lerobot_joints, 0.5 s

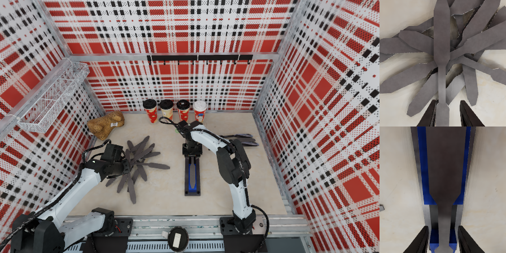R joints 35 118 97 -70 0 35, 320 -81 82, -2 0 -100, -1 -100 0, 37. L joints -12 62 41 -44 -5 -29, 245 267 104, 42 0 -91, 28 -95 13, 29. Camera -131 -67 883, 64 0 -76, -1 -100 -1
{"right_j1.pos": 34.6, "right_j2.pos": 117.8, "right_j3.pos": 96.8, "right_j4.pos": -69.8, "right_j5.pos": -0.3, "right_j6.pos": 35.1, "right_grip.pos": 41, "left_j1.pos": -12.2, "left_j2.pos": 61.9, "left_j3.pos": 41.1, "left_j4.pos": -44.4, "left_j5.pos": -5.4, "left_j6.pos": -29.3, "left_grip.pos": 32}

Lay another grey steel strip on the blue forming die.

{"right_j1.pos": 34.5, "right_j2.pos": 117.7, "right_j3.pos": 97.2, "right_j4.pos": -70.3, "right_j5.pos": -0.2, "right_j6.pos": 35.1, "right_grip.pos": 0, "left_j1.pos": -11.0, "left_j2.pos": 65.0, "left_j3.pos": 32.9, "left_j4.pos": -33.2, "left_j5.pos": -4.1, "left_j6.pos": -29.2, "left_grip.pos": 30}
